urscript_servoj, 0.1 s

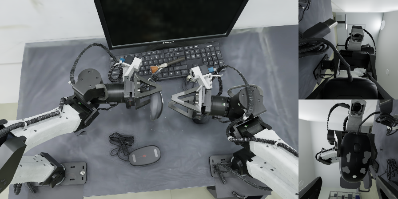R joints 23 53 12 44 -58 87, 171 -80 215, 15 99 2, 9 1 -100, 84. L joints -40 86 32 51 50 -88, 205 -33 203, -1 -100 -3, 1 -4 100, 61. Camera -16 -2 821, 31 -1 -95, -5 -100 0
servoj([0.4050, 0.9257, 0.2052, 0.7643, -1.0084, 1.5224]) # right
rq_move(27) # right
servoj([-0.7007, 1.5086, 0.5624, 0.8905, 0.8750, -1.5339]) # left
rq_move(88) # left

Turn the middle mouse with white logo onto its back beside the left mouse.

servoj([0.2874, 0.8552, 0.2496, 0.4283, -1.1227, 1.3748]) # right
rq_move(28) # right
servoj([-0.7386, 1.4493, 0.6606, 0.5075, 0.8101, -1.3841]) # left
rq_move(124) # left
